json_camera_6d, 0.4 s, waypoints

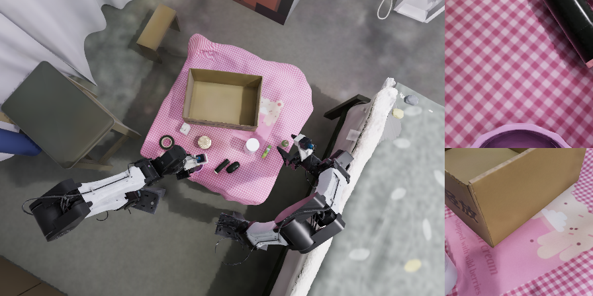R 241 -18 841, -60 -63 50, 78 -61 15, 71. L -106 64 909, 58 -2 81, 23 96 -15, 28. Camera 930, 0 -16 -99
{"right": {"position": [0.241, -0.018, 0.841], "rotation": [-0.210, -0.476, -0.854, 0.775, -0.613, 0.151], "gripper": 0.071}, "left": {"position": [-0.106, 0.064, 0.909], "rotation": [0.781, -0.272, -0.562, 0.230, 0.962, -0.145], "gripper": 0.028}}

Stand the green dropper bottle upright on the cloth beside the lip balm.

{"right": {"position": [0.154, 0.015, 0.817], "rotation": [-0.405, -0.810, -0.424, 0.865, -0.490, 0.110], "gripper": 0.072}, "left": {"position": [-0.120, 0.065, 0.888], "rotation": [0.800, -0.329, -0.502, 0.288, 0.944, -0.159], "gripper": 0.027}}
